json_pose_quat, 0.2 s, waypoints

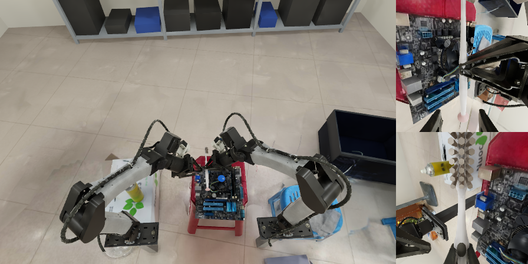R 229 -10 578, -2 71 -70, -3 -70 -71, 11. L 199 38 610, -1 -72 -69, 1 -69 72, 39. Camera -162 30 1423, 56 0 -83, -4 -100 -2
{"right": {"position": [0.229, -0.010, 0.578], "rotation": [0.386, -0.922, 0.010, 0.015], "gripper": 0.011}, "left": {"position": [0.199, 0.038, 0.610], "rotation": [0.394, 0.919, 0.004, -0.008], "gripper": 0.039}}

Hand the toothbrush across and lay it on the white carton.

{"right": {"position": [0.238, -0.004, 0.582], "rotation": [0.393, -0.919, 0.009, -0.001], "gripper": 0.004}, "left": {"position": [0.199, 0.039, 0.609]}}
